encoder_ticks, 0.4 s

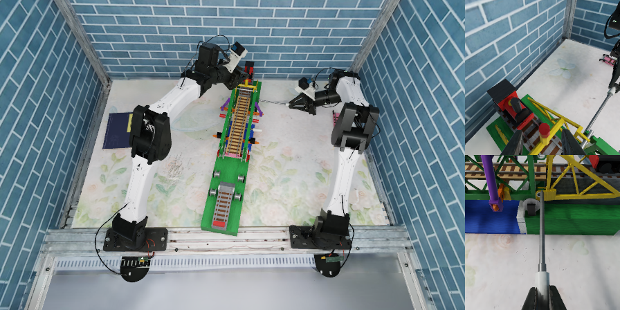R joints -11 145 128 -75 -60 -93, 504 -255 109, 15 85 -50, 98 -17 1, 12. L joints -25 138 124 -13 28 13, 567 -52 214, 52 -76 -39, -83 -56 -1, 36. Camera -171 13 890, 49 -3 -87, -1 -100 2
1918,3693,3503,1196,1370,987,12,1761,3613,3461,1897,2361,2201,36

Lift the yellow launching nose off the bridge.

1916,3693,3494,1190,1386,987,0,1761,3613,3461,1897,2361,2201,36
